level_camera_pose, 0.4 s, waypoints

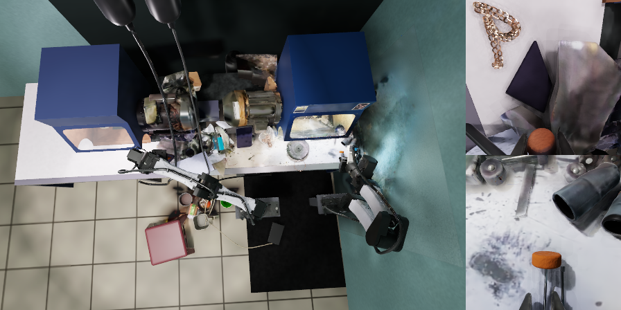R 574 1172 194, -4 78 62, 100 1 5, 13. L -338 1108 184, -2 95 30, 1 -30 95, 21. Camera 1190, 0 98 18, 100 0 0
R644793298496578562600501505013 L416777296498595530501470595021

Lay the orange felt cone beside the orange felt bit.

R644794299498577563600500504013 L414773295495595532504469595010
